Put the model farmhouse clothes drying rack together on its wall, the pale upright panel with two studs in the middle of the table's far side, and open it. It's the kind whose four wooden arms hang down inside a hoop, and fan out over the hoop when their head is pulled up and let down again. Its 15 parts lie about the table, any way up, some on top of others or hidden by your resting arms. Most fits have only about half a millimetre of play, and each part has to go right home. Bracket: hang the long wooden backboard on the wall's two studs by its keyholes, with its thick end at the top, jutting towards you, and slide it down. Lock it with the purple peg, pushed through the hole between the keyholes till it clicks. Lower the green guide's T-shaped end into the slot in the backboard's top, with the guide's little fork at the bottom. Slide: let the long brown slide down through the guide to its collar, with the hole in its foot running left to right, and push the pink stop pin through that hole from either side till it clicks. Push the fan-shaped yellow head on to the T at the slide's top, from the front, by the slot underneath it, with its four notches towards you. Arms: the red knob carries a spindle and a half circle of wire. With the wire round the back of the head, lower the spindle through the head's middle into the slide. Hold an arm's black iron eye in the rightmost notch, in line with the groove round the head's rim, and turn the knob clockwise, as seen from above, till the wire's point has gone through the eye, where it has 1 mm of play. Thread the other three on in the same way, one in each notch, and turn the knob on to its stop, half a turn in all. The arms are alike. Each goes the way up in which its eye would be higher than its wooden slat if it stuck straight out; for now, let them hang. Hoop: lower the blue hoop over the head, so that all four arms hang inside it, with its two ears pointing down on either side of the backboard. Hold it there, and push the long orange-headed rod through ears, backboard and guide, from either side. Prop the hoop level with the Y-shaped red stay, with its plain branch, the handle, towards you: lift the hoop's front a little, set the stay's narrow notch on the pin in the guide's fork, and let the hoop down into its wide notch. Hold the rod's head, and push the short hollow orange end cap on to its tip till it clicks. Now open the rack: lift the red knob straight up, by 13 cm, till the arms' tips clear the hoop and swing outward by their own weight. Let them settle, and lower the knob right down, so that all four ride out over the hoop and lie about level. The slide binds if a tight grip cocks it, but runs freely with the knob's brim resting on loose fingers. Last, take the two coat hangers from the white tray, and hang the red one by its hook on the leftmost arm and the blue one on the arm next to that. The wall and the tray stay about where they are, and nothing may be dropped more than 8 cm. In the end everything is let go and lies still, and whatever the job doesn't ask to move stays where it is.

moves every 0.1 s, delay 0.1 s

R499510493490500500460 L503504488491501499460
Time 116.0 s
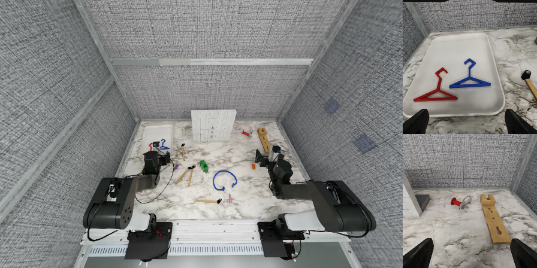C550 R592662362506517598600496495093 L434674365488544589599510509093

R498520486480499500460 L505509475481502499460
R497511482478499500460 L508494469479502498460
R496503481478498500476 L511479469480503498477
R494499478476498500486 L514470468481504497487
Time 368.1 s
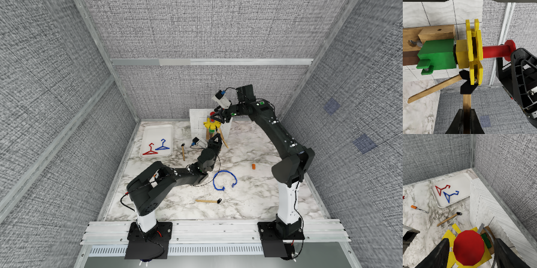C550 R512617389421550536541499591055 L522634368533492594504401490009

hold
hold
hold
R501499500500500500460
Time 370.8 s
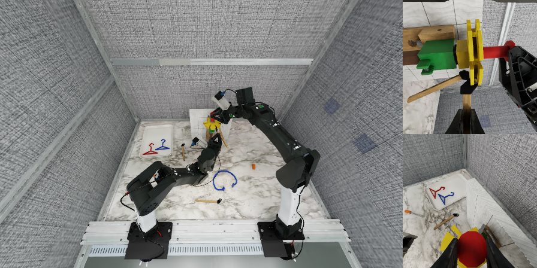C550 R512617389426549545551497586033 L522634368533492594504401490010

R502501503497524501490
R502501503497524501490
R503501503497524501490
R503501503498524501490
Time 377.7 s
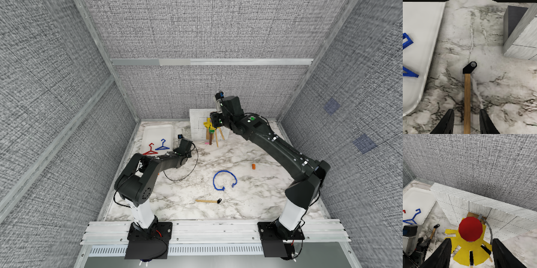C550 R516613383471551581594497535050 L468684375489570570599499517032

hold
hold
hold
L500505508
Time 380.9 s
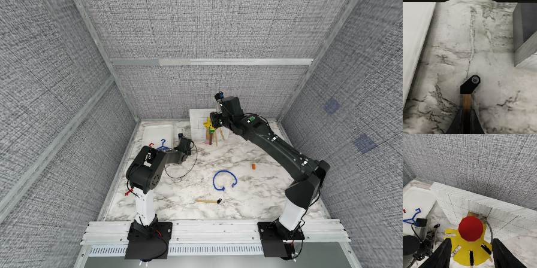C550 R515613383471551581594497535050 L467692384489571570599498517009

hold
hold
hold
hold
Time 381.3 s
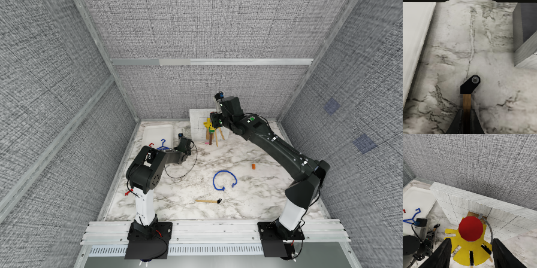C550 R515613383471551581594497535050 L467692384489571570599498517009

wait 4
R496496492499485500505 L504489497499501496492
R493493483498470500505 L509478495498503492492
R497489480499461500500 L521457491501506478492
R504481480501458501500 L531438489506509465492
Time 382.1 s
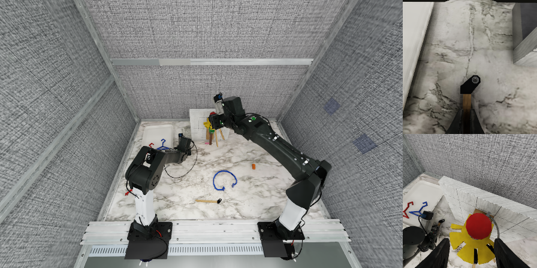C550 R514615382460554574587499548054 L468691382492573568599497515009

R506484488502460502500 L537424483511511453492
R505492496502462502500 L538424473512512447492
R502496503502471502500 L540428468511514444492
R499503508501479501500 L542426468512516443492
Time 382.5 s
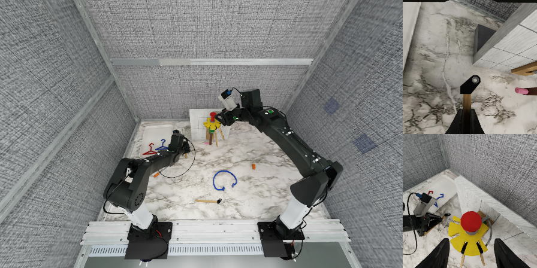C550 R520610383437550559568499573054 L474672376524565572591458507009

R495509502499486500500 L542422469513517443492
R495507497498491499500 L540417468515517443492
R495502494499494500500 L539420467513519446492
R496499496499496500500 L538422465511521448492
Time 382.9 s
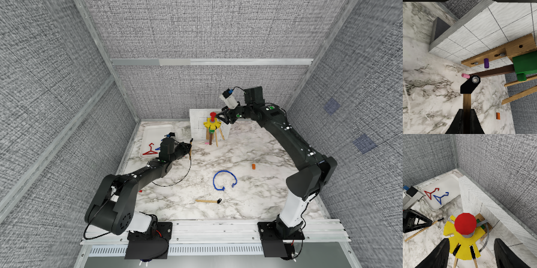C550 R520611385430550551559499581054 L485655365561534571553416495009

R497499497499497500500 L537429469506524454492
R498500498 L537436471503527459492
R498501499 L536448480500528468492
R499503499 L534463487498527475492
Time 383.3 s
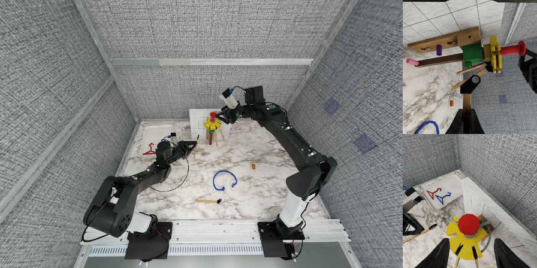C550 R520610384429549550557499582054 L494642360581507558515401491009

R499504500 L529468495500522483492
R500502500 L523469497503517488492
L517473497505512492492
L513479498506508494492
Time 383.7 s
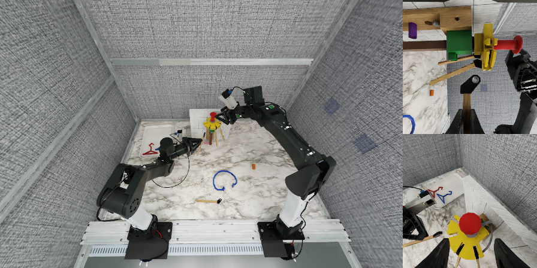C550 R519612384429550549556500583054 L500639362588499547502400496009

L511484499506506496492
L509486500506505497492
L508485499506505497492
L508485497506505497492
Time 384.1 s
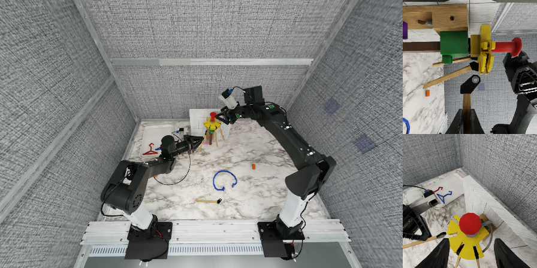C550 R519611384429550549556500583054 L502638365589498545499400496009

L507486495506505497492
L506487494506505497492
L506486493506505498492
L506485493507504498492
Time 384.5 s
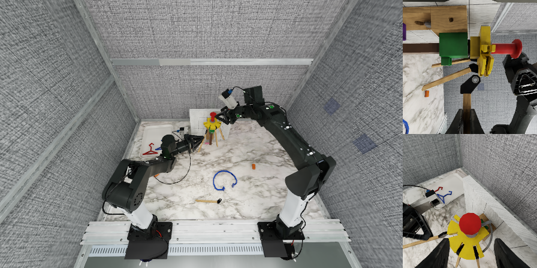C550 R519611384429550549556500583054 L502638365589498545499400496009

L506485494507504498492
L505487494506503498492
L503489496505503498492
L501493497503501499492
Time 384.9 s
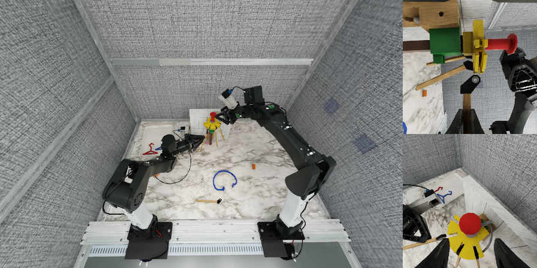C550 R519611384429550549556500583054 L503636364591495542498400493009

L500496499
hold
hold
hold
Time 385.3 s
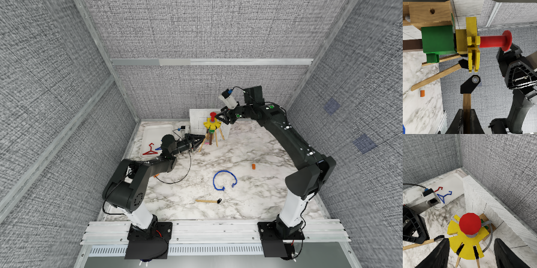C550 R519611384429550549556500583054 L503634364591493541497401490009

L501501502
L502501503501500499492
L503501503
L503502504
L502504504
L501505504
